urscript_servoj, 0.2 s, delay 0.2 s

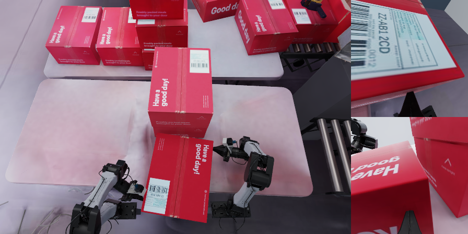R joints -16 112 58 -61 -82 -102, 307 -221 129, 21 97 -12, 95 -24 -23, 0. L joints -13 70 35 -84 54 105, 50 159 137, -46 -72 -52, -89 36 28, 0. Camera -17 0 1248, 42 -1 -91, -1 -100 1
servoj([-0.2773, 1.9530, 1.0167, -1.0720, -1.4328, -1.7826]) # right
rq_move(255) # right
servoj([-0.2223, 1.2304, 0.6154, -1.4662, 0.9360, 1.8383]) # left
rq_move(255) # left

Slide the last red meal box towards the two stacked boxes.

servoj([-0.1942, 1.9908, 1.0633, -1.1292, -1.4522, -1.7837]) # right
servoj([-0.2577, 1.2060, 0.6153, -1.4890, 0.9095, 1.8428]) # left
